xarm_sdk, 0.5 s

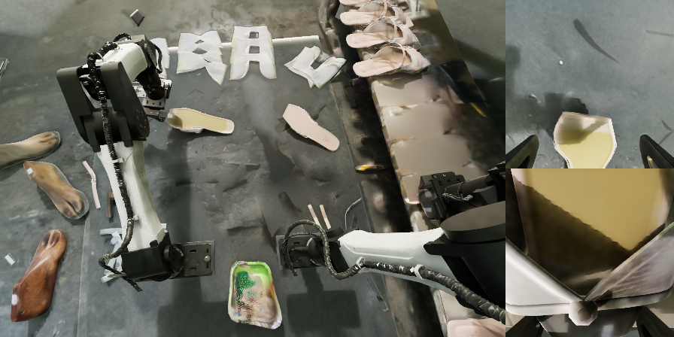R 94 -489 231, -3 -19 -98, -100 -3 3, 82. L 506 273 101, 3 13 -99, 99 -11 2, 94. Camera 59 -1 745, 29 -6 -95, -7 -100 4
right.set_servo_cartesian([93.7, -488.9, 230.6, 178.0, -11.1, -88.1])
right.set_gripper_position(741)
left.set_servo_cartesian([506.1, 272.7, 101.2, 179.0, -7.4, 84.0])
left.set_gripper_position(847)

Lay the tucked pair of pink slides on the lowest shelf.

right.set_servo_cartesian([93.1, -488.2, 230.5, 178.0, -11.0, -88.3])
right.set_gripper_position(850)
left.set_gripper_position(850)
